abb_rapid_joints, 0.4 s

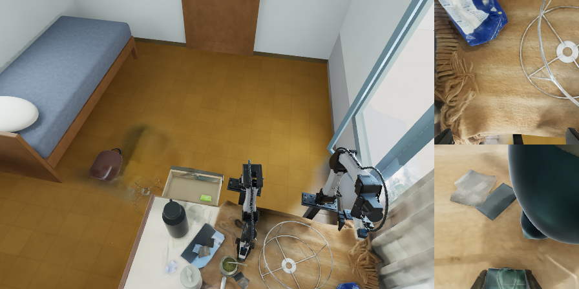R joints 12 107 38 33 13 10, 428 -178 17, 81 -6 -59, -7 -100 0, 31. L joints 13 76 97 -84 6 12, 271 275 305, 47 0 -88, 0 -100 -1, 93. Camera 787 -227 1500, -58 -13 -81, -22 97 0
T_ROB_R: MoveAbsJ [12.0,107.1,37.5,32.7,13.0,9.9], vmax, fine, tool0;
T_ROB_R: g_MoveTo 31.2;
T_ROB_L: MoveAbsJ [13.1,75.8,97.3,-83.8,5.8,11.8], vmax, fine, tool0;
T_ROB_L: g_MoveTo 93.2;

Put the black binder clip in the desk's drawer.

T_ROB_R: MoveAbsJ [11.9,106.9,37.3,32.3,12.5,9.7], vmax, fine, tool0;
T_ROB_R: g_MoveTo 19.8;
